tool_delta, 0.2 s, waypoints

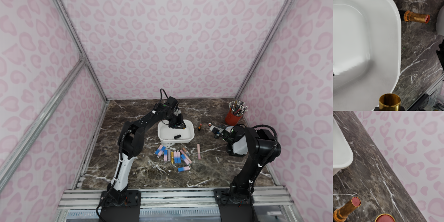R 303 780 524, -62 12 77, 50 -69 52, 16. L 116 757 490, 68 73 -6, 73 -68 -2, 17. Camera 883, 0 77 63, 100 -1 0

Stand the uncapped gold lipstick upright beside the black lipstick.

R495494493500495518484 L517472529520519519483
